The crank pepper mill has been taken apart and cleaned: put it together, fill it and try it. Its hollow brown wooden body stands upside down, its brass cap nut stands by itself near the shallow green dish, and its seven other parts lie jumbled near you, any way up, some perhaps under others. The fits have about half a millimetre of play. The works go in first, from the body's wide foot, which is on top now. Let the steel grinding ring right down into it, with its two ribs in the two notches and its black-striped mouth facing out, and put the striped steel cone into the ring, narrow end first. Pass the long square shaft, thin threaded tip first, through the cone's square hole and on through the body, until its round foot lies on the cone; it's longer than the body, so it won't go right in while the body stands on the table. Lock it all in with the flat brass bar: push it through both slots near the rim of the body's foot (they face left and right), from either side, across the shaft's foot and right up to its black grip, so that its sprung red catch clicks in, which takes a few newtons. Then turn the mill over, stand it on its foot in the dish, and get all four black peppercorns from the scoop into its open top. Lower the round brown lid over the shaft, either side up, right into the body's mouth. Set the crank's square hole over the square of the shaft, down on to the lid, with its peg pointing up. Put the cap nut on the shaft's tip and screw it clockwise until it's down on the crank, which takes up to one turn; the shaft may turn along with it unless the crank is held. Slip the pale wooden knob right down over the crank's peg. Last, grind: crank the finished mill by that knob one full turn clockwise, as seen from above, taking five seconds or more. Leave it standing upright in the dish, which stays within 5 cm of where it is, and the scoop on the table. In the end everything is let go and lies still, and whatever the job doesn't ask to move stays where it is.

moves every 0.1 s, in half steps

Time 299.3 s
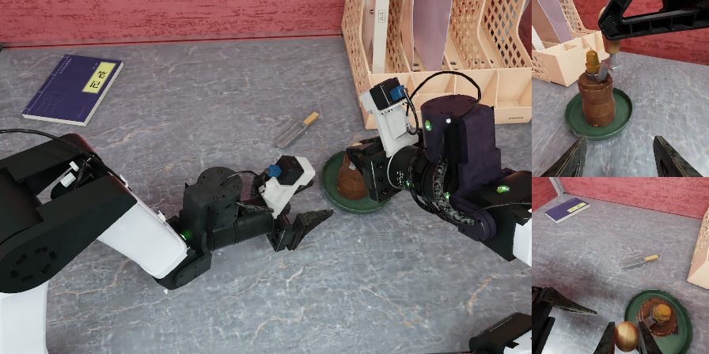C556 R532635357451551570584508553019 L520654343589518541542500409060

R502504498
R502504498
R502504498
R502504498
R502504500
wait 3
R502490500
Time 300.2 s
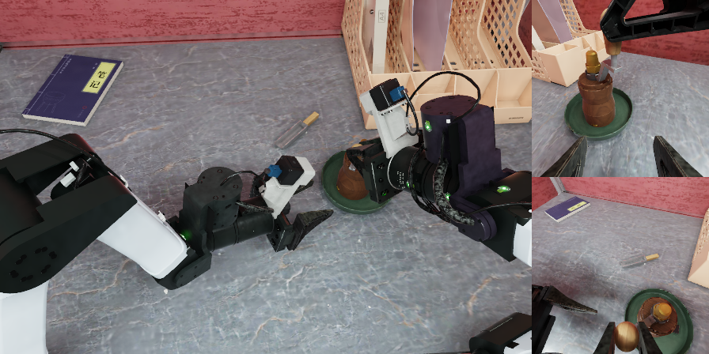C556 R532635357451552570584508553019 L520654343589518541542500409060

R502480500
R502478500
R498474504
R492464508508498506490
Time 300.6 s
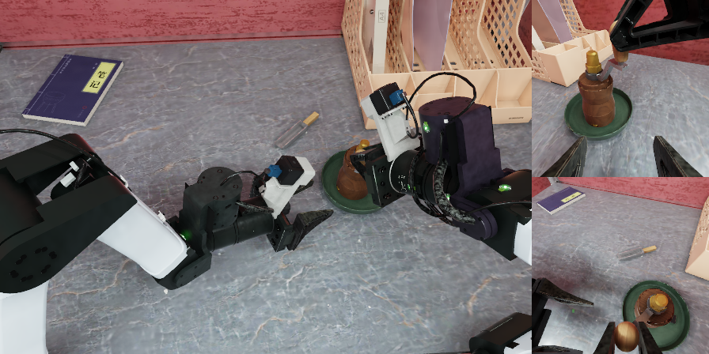C556 R533637356454556569585507552019 L520654343589518541542500409060

R490464509508498508490
R490464509508498508490
R490464509508498508490
R490464509510498508490
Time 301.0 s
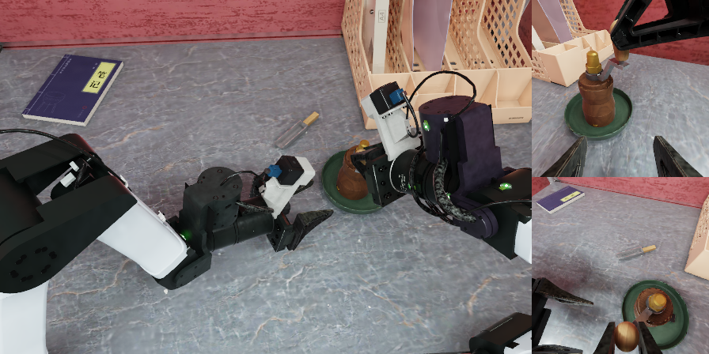C556 R534637356454557568586507551019 L520654343589518541542500409060

R490466509510498506490
R490468509510498506490
R492472508508498506490
R494480506506498506490
